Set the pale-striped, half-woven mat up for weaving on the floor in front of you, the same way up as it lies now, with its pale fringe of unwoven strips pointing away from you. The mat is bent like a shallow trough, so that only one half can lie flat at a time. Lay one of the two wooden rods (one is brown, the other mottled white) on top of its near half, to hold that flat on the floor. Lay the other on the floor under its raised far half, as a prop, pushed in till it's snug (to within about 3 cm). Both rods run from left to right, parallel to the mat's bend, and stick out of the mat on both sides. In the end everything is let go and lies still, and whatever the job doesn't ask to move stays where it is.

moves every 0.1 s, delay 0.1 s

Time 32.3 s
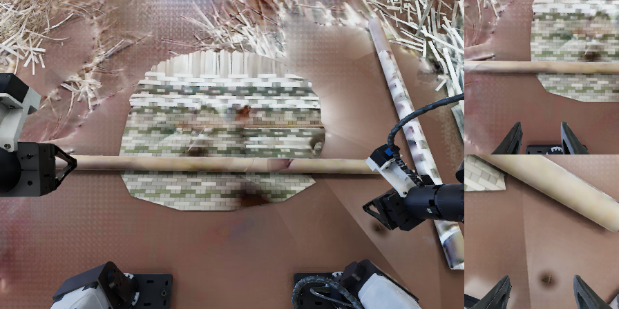C564 R579621281489596524590499544067 L428582288501588547600499499042

R528498494503506501500
R539498492503510501500
R530496496504506500500
R530496497504506499500
R533496496504507499500
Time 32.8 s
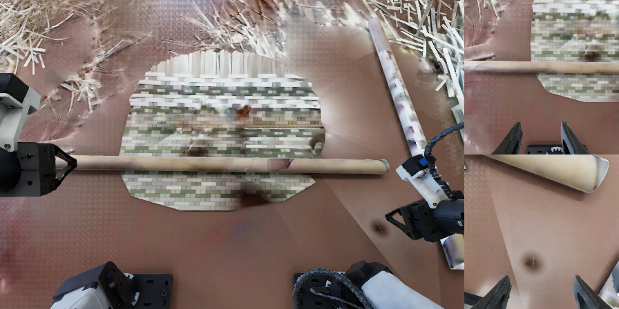C564 R591623276490596525595501531067 L428582288501588547600499499042

R541497494504510499500
R532496497504507499500
R532496497504507498500
R534497495504508499500
R540497493504511499500
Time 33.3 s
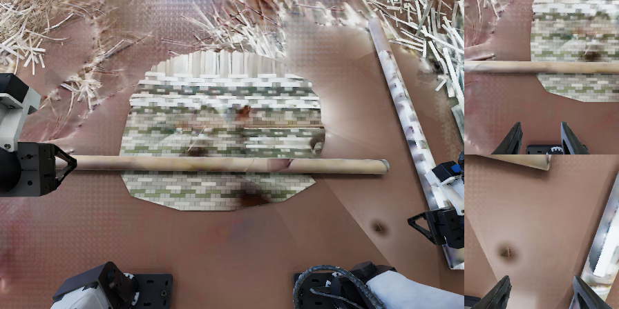C564 R603624273494596526598501518067 L428582288501588547600499499042

R533497495503509499500
R527496498503507499500
R523496499503506499500
R523497498503507500500
R520497498503506500500
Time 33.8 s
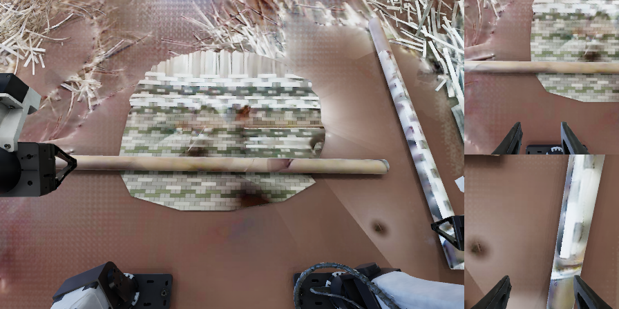C564 R616624269497596527600501507067 L428582288501588547600499499042

R517497499503506500500
R514496500503505500500
R512496500503505500500
R512496501503504500500
R511497501503504500500
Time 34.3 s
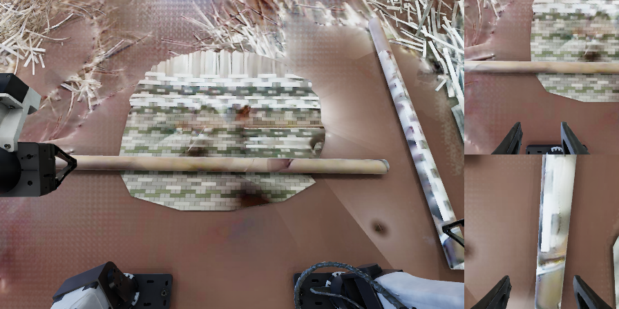C564 R621625267499596528600501501067 L428582288501588547600499499042

R511497501503504500500
R509497501503504500500
R506496502503503500500
R504496503503502500500
R503496503502502500500
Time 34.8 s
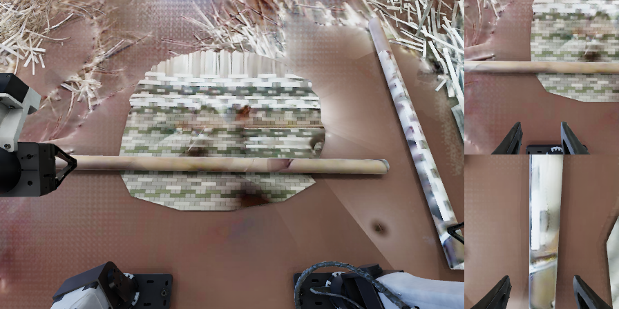C564 R624625267500596528600500498067 L428582288501588547600499499042

R503496503
R503496503
R502496503
R501498502
hold
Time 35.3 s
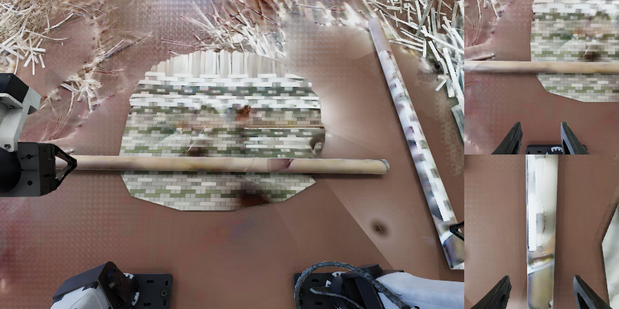C564 R625624268501596530600500497067 L428582288501588547600499499042

hold
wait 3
R499514500
R499526501
R498534501
R498528501
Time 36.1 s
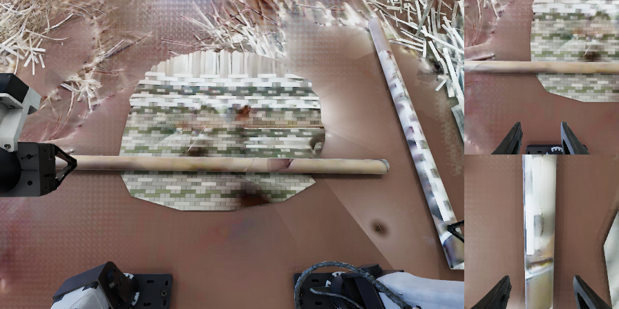C564 R624629268499595530600502496067 L428582288501588547600499499042

R501522501
R503518502
R500520501
R498519501
R498516501
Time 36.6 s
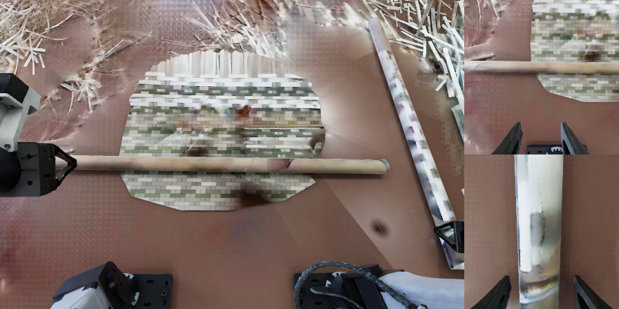C564 R625635268500595530600501496067 L428582288501588547600499499042

R498511501
R497508501
R497506500
R495505500
R495505500
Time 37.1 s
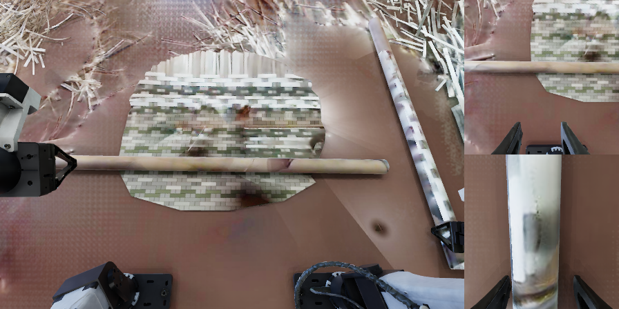C564 R626637268502595530600500496067 L428582288501588547600499499042

R494505500
R495505500500499501460
R497503500500500501460
R500501500500500500460
R500501500500499500460
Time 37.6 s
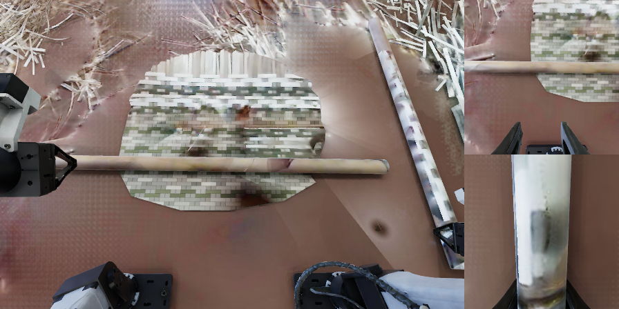C564 R624639268501595530600501496040 L428582288501588547600499499042

R500501500500500500460
R500501500500500500460
R500495500
R500489500
R500489500
R500489500
R500489500
R500489500
R500489500
R500489500
R502490500
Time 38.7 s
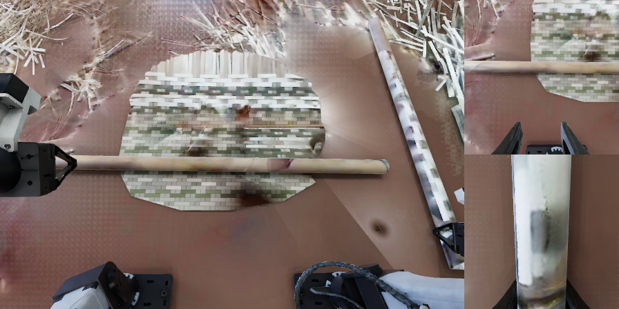C564 R623638268499595530600503495040 L428582288501588547600499499042

R504491500
R505492500500499497490
R505494501501499496490
R505496502501499497490
R505498502501499497490
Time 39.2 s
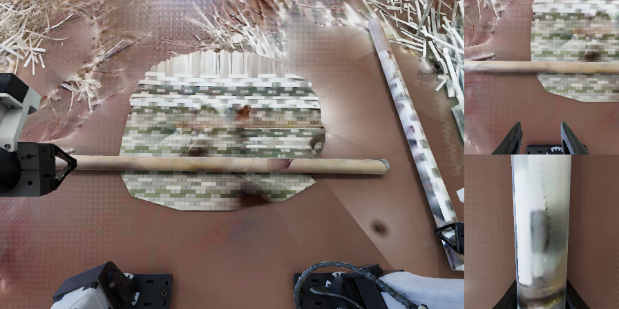C564 R623636267499596529600503495040 L428582288501588547600499499042

R504499503
R504499502
R504499502
R503499502
R503499502
R502500502
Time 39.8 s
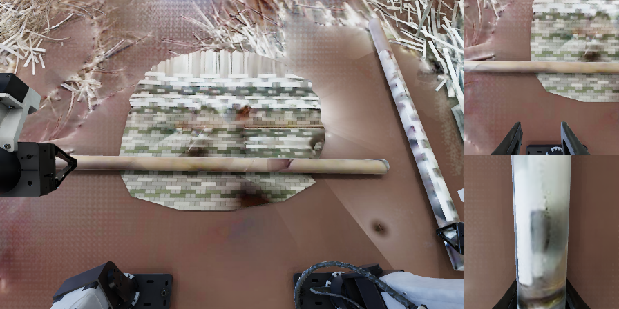C564 R624636267500596529600501496040 L428582288501588547600499499042

R501500502
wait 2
R499500516501496500490
R499500531502491500490
R499500542502488500490
R496503548502486500490
R493508547501486502490
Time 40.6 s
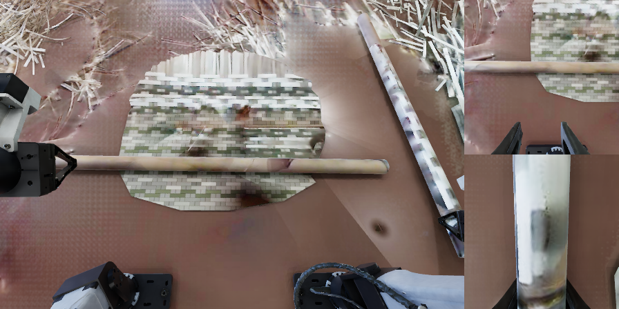C564 R626633278503595531600495506040 L428582288501588547600499499042

R490510542501487504490
R491510542500487504490
R491509543500487503490
R491509540500487503490
R488509540500486503490
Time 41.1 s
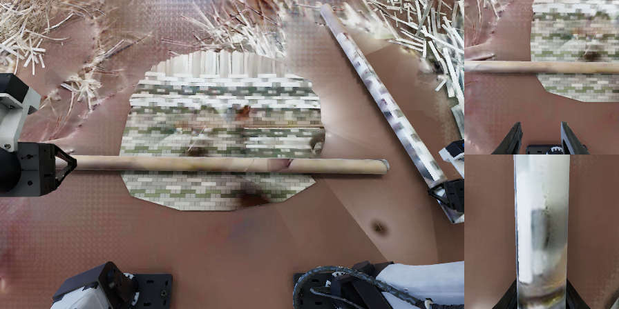C564 R626633294499594533597493521040 L428582288501588547600499499042

R487510540500486503490
R487511536499487503490
R485511538499485503490
R484511539499484503490
R484511533498485503490
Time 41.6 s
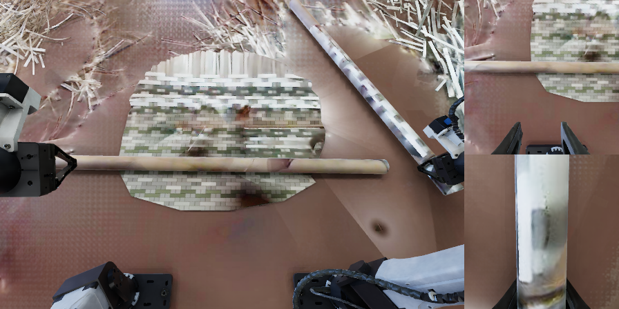C564 R625633312496594535592490538040 L428582288501588547600499499042

R482512535498483503490
R480513535498482503490
R482513530498484503490
R479514531498483503490
R477513532497482503490
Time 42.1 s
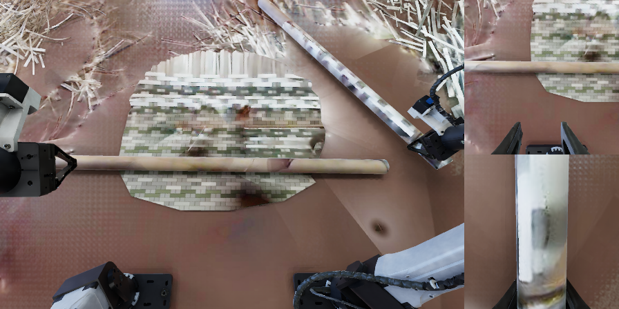C564 R622633326493593535585487552040 L428582288501588547600499499042

R480514526497484503490
R477514528497482503490
R474515529497481503490
R477515522496484503490
R473516524497482502490
